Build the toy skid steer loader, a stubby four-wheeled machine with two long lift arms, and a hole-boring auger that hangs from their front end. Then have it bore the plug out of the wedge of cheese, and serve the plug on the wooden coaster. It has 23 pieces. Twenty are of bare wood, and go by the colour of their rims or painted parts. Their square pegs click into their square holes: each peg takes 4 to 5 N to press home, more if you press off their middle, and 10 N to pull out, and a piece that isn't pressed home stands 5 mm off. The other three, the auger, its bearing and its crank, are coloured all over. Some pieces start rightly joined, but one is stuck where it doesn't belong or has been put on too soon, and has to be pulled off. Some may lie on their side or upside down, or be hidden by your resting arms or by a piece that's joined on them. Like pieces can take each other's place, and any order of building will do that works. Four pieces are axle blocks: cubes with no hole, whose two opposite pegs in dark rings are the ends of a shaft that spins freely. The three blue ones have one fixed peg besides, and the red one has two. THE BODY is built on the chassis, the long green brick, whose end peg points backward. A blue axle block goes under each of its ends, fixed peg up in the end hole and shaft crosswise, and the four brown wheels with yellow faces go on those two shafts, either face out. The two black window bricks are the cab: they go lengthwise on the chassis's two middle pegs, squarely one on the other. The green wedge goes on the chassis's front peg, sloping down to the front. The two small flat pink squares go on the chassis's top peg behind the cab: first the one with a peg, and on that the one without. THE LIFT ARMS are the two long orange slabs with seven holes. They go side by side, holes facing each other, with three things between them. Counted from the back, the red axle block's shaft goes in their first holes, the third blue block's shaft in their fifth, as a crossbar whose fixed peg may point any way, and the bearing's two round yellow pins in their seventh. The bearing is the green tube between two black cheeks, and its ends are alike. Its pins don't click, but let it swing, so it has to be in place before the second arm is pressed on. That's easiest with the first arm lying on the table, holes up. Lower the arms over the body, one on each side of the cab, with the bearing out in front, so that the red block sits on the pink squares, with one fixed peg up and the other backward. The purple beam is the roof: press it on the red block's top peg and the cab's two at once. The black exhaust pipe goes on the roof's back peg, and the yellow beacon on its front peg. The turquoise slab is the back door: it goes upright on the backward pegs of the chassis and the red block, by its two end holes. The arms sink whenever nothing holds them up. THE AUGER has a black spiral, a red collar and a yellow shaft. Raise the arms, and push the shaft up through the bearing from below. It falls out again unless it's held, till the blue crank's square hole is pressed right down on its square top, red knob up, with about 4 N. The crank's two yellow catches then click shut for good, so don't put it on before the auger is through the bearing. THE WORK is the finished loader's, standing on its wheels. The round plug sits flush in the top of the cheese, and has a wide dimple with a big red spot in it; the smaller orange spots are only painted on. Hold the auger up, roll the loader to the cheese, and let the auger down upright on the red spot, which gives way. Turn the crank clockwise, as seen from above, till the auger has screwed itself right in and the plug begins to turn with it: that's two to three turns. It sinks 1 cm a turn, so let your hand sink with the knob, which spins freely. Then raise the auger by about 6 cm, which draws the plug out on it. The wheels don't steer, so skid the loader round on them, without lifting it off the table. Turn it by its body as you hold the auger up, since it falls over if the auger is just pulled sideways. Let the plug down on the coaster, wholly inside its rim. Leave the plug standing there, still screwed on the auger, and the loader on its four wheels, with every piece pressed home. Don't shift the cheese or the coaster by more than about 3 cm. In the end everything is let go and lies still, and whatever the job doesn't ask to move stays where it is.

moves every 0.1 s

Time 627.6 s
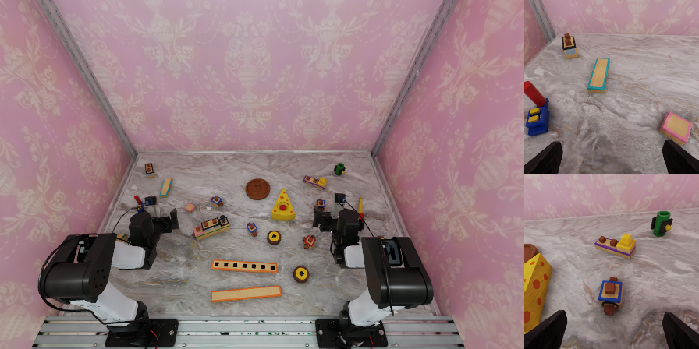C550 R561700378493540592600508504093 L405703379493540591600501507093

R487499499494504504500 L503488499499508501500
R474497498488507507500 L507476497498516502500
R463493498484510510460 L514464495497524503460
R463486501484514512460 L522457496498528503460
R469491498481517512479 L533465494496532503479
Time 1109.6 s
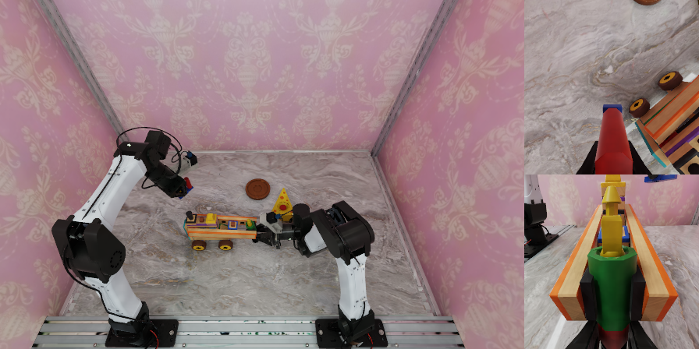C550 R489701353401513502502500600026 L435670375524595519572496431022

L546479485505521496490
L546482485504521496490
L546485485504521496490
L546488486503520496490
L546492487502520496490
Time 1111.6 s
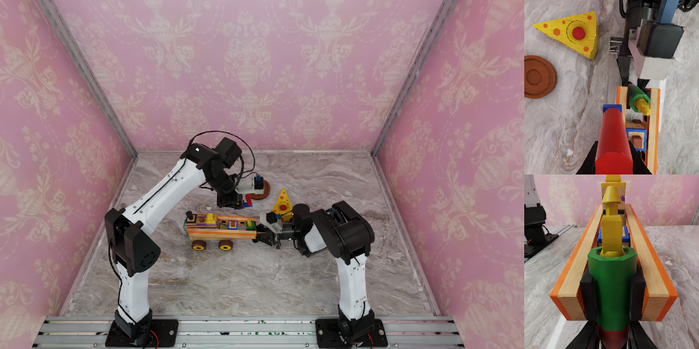C550 R489701353401513502502500600026 L483671362535594501506499400022

L515501498501506495490
L515499498501506495490
L516500498501506495490
L514500497500506496490
L513500498500505496490
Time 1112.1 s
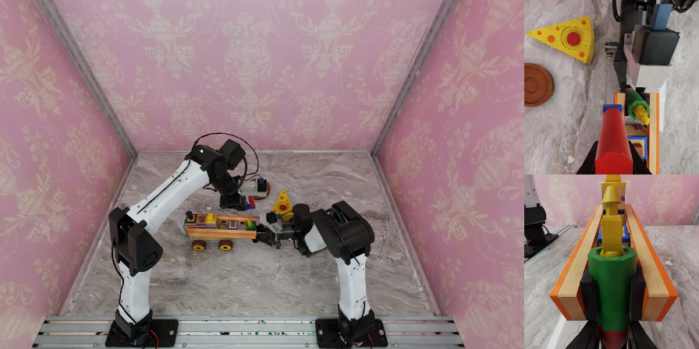C550 R489701353401513502502500600026 L485672361536593500502500400022

L511498499500504496490
L510496499501503495490
L509495499501503495490
L509495499501503495490
L508496498500502496490
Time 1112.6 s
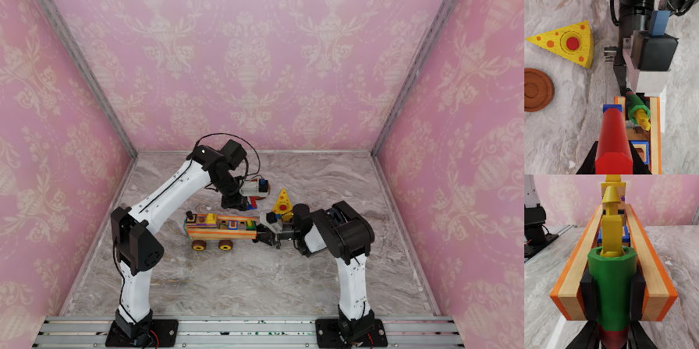C550 R489701353401513502502500600026 L487672361538593500500500400022

L505497498500502497490
L503497499
L501498500
hold
hold
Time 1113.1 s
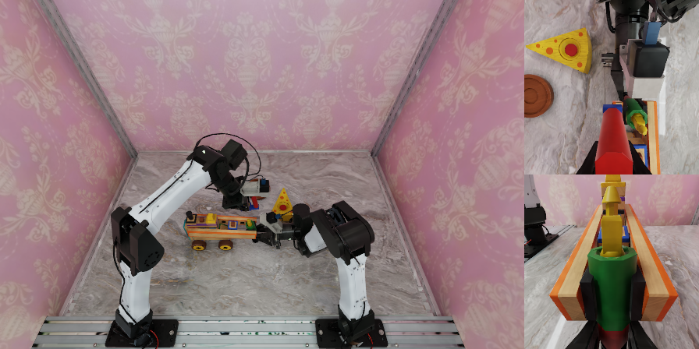C550 R489701353401513502502500600026 L488672361540592499498500400022

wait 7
L499500492
L499500485
L499500483
L499497482
L499496485
L498498486
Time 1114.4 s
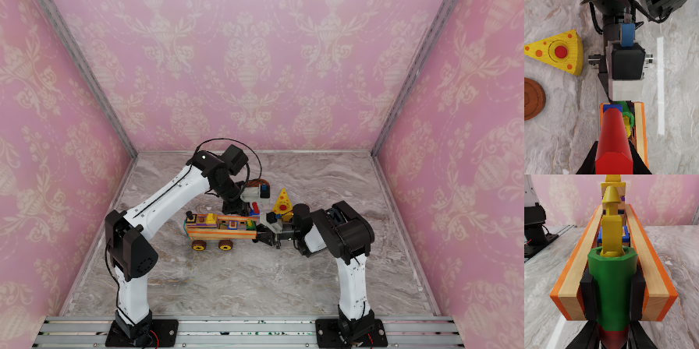C550 R489701353401513502502500600026 L489672356540592498496499400022

L497499487
L498499489
L497500493
L497500495
L497503497
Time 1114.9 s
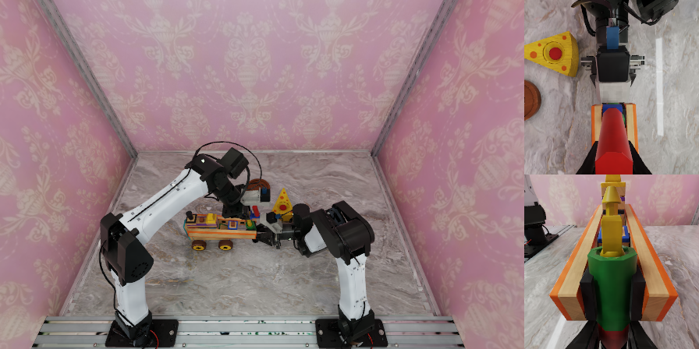C550 R489701353401513502502500600026 L489673353541591498496499400022

L497506497
L497506497
L497504497
L497501497
L496499497
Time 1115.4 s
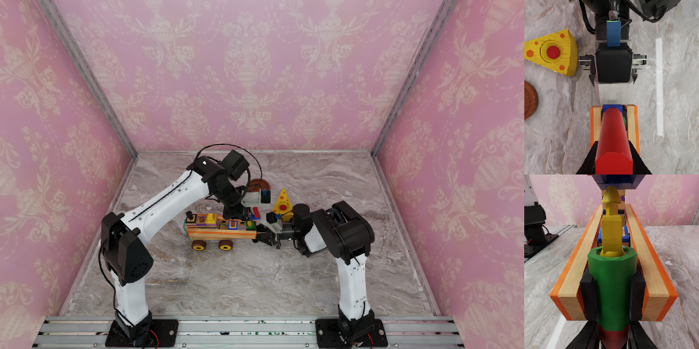C550 R489701353401513502502500600026 L489675353540591498497499400022

L496499497
L496499497
L496499497
L496499497
L497500499
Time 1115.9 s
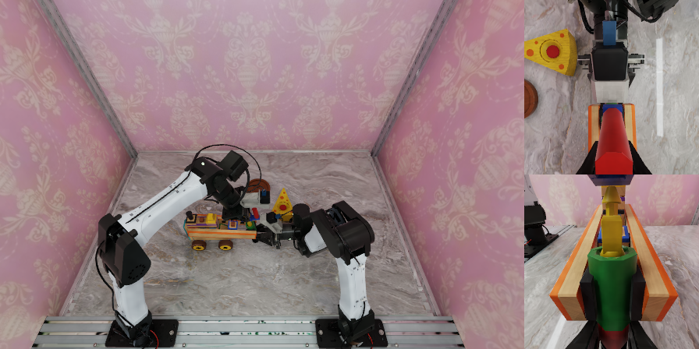C550 R489701353401513502502500600026 L489674352541591499497500400022

L498501500
L499502501
L499502501
hold
hold
